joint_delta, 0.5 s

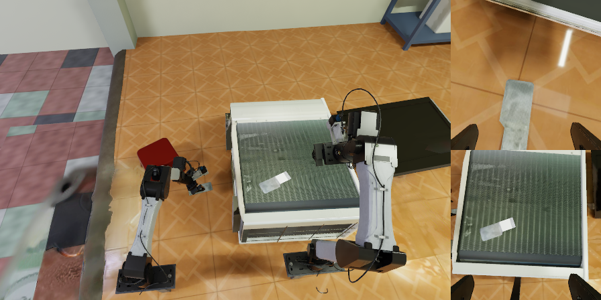R joints -12 76 99 -83 -7 -12, 274 -349 653, 51 1 -86, 2 -100 0, 92. L joints -11 170 108 -10 33 55, 488 126 105, 15 -58 -80, -95 -31 5, 91. Camera -130 10 1319, 56 -3 -83, -8 -100 -2

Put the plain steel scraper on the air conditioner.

L506548549518514511501
